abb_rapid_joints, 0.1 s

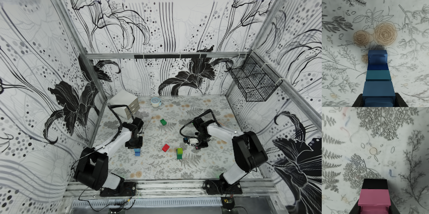R joints 22 95 55 -52 -1 -68, 246 -206 40, -3 0 -100, 100 0 -3, 31. L joints -23 84 56 -61 2 -23, 222 216 84, 1 -1 -100, 1 -100 1, 30. Camera -119 54 906, 64 0 -77, -2 -100 -1
T_ROB_R: MoveAbsJ [22.1,95.2,55.1,-51.9,-0.6,-68.4], vmax, fine, tool0;
T_ROB_R: g_MoveTo 30.7;
T_ROB_L: MoveAbsJ [-23.0,84.0,55.6,-61.5,1.8,-22.8], vmax, fine, tool0;
T_ROB_L: g_MoveTo 30.5;

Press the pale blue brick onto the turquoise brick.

T_ROB_R: MoveAbsJ [19.9,96.8,54.5,-50.8,1.9,-69.0], vmax, fine, tool0;
T_ROB_R: g_MoveTo 0.0;
T_ROB_L: MoveAbsJ [-23.1,85.1,54.5,-61.4,1.7,-22.8], vmax, fine, tool0;
T_ROB_L: g_MoveTo 0.0;
